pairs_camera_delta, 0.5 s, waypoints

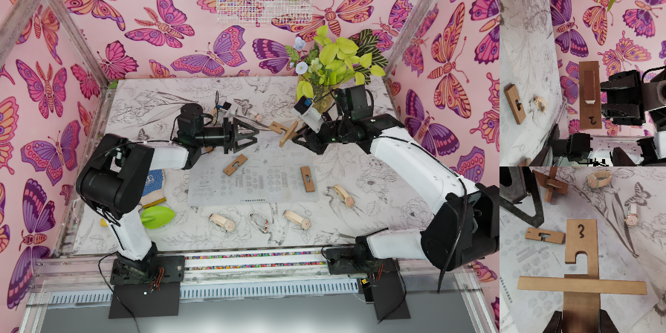R 139 -86 778, -63 0 78, 53 -73 43, 27. L 12 -89 793, 99 -4 13, 10 -43 -90, 45. Camera 825, 1 -48 -88

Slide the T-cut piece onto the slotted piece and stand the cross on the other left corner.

R: position x=+3 y=+17 z=-7 rotation rx=-12.8 ry=-7.4 rz=+12.4 grip=-12 | L: position x=-38 y=+48 z=+42 rotation rx=+23.2 ry=-24.9 rz=+19.6 grip=+1
